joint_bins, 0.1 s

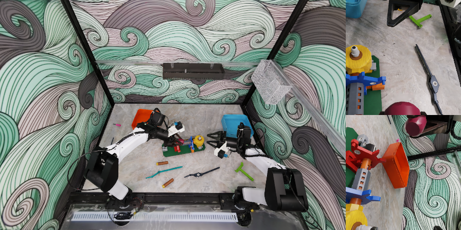R joints -1 76 34 5 -71 -110, 283 -153 185, 29 94 -19, 31 10 95, 49. L joints -28 90 67 -33 51 36, 259 11 195, -6 -85 -52, -98 -4 18, 31. Camera -135 54 887, 65 0 -76, 1 -100 1

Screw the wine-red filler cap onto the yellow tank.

128 127 127 129 129 130 134 127 141 130 152 140 115 0
